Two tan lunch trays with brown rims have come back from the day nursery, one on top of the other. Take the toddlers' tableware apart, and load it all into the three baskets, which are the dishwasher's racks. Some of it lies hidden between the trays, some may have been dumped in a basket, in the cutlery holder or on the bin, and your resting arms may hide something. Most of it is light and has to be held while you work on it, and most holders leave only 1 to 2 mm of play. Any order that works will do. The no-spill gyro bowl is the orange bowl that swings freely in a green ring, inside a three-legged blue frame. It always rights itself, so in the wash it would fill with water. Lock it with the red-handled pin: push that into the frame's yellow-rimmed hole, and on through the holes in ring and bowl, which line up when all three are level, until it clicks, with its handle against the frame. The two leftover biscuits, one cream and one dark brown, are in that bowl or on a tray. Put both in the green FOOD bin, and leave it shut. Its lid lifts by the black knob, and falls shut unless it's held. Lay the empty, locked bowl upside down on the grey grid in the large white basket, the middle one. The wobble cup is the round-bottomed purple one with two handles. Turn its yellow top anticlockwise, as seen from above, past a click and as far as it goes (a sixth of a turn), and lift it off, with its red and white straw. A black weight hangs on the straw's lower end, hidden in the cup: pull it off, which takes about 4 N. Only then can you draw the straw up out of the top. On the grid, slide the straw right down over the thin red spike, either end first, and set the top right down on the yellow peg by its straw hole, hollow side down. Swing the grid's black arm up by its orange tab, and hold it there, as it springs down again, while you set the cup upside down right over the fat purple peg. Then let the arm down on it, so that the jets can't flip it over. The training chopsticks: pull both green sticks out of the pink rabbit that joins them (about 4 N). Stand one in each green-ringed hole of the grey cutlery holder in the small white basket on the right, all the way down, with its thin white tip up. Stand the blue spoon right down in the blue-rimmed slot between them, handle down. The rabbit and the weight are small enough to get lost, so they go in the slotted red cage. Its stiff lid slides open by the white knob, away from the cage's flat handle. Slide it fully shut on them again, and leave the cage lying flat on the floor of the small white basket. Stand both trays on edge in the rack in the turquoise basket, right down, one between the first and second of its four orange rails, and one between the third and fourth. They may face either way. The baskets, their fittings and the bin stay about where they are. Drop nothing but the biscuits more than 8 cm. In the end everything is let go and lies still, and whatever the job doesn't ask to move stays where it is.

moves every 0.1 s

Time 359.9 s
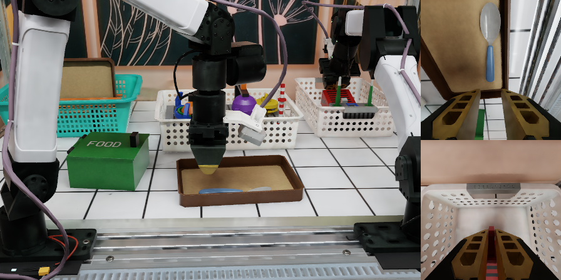C520 R587579561502581559600496501009 L499582433500600500498500400029

R487498508503495504492
R487493507504495504492
R487493506504495504492
R487493507504495504492
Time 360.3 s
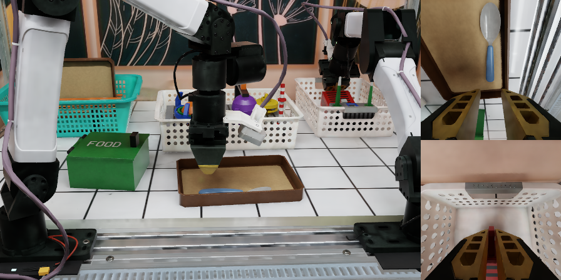C520 R587581562502581558600496501009 L499582433500600500498500400029

R487493506504495504492
R488493506504496504492
R490494506504497503492
R494494506503498502492
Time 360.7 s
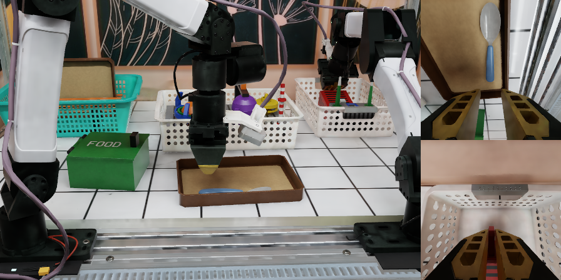C520 R586580562498581559600499504009 L499582433500600500498500400029

R497495505503499501492
R498496503
R499497502
hold
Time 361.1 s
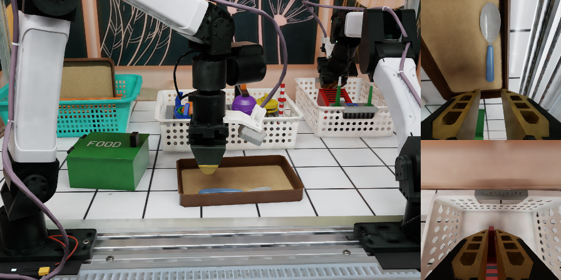C520 R585579564497579561600500505009 L499582433500600500498500400029

hold
hold
hold
hold
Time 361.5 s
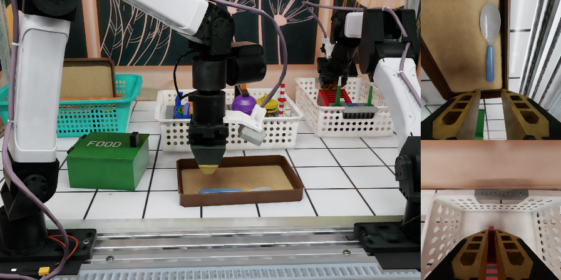C520 R585580563497579561600500505009 L499582433500600500498500400029

hold
R500498500
R500497500
R500497500
R500501501 L501509501
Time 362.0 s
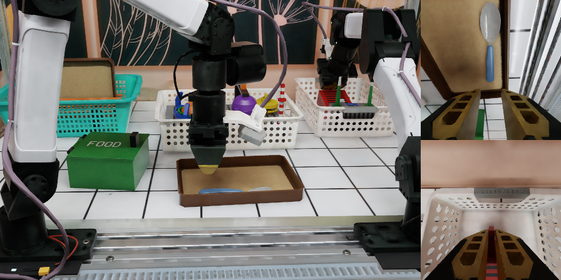C520 R585580563497580560600500505009 L499582433500600500498500400029

R500506501 L502517502500501499500
R500510501 L503522503
R500515501 L505524504
R500515501 L506522504
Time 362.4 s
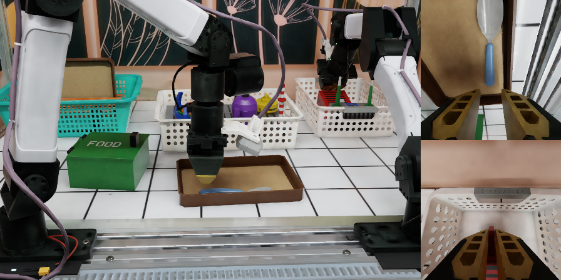C520 R585580563497579561600500505009 L498587433500600500499500400029

R500514500 L506520503
R500512499498500500514 L505519503
R500511498498500500514 L505519503
R500510498498500500512 L504514502
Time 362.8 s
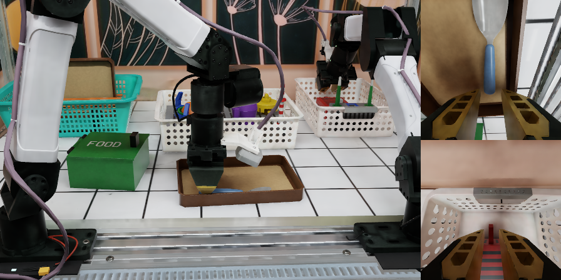C520 R585582564497578562600500505021 L498592433500600500499500400029

R500510498 L504509502
R502498494 L505505503
R503489491498501500500 L504504502
R503483489 L503504502
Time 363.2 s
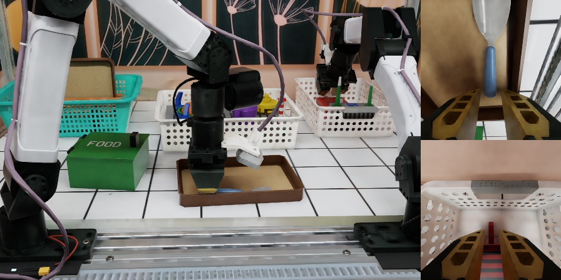C520 R585584563497580560600500505021 L498593433501600501499501400029

R504476491 L502504501
R504469491 L502504501
R504468492 L501502501
R504471491 L501502500
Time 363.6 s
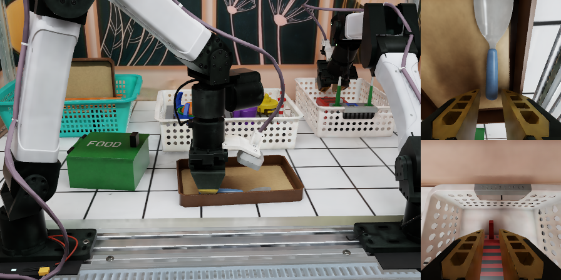C520 R585581562497579561600500505021 L499594434501600501498501400029

R504473491
R504472492
R504468493
R504465494
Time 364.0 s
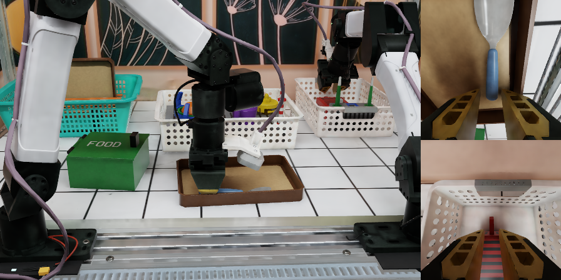C520 R585580560497581559600500505021 L499594434502600501498501400029

R504465495
R504466496503501500500
R504469497503501500500
R504472497
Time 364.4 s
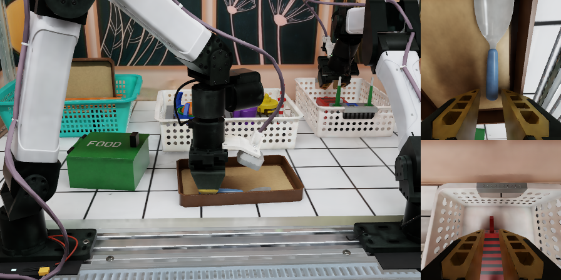C520 R585578560497581559600500505021 L499594434502600501498501400030

R504474497
R504475497
R504476498
R503481500
